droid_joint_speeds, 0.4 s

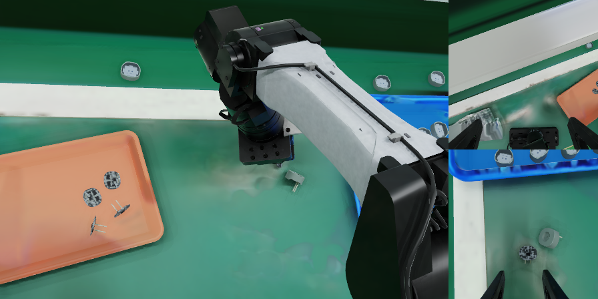R joints 36 118 86 -68 29 113, 323 -172 52, 16 -48 -86, -96 -28 -2, 43. L joints 22 62 90 -92 11 20, 189 353 302, 47 -1 -88, 0 -100 1, 94. Camera 0 1 705, 40 -15 -90, 25 -93 26

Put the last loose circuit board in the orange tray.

[0.00, 0.00, 0.00, 0.01, 0.00, 0.00, 0.54, 0.00, 0.00, 0.00, 0.00, 0.00, 0.00, 0.00]
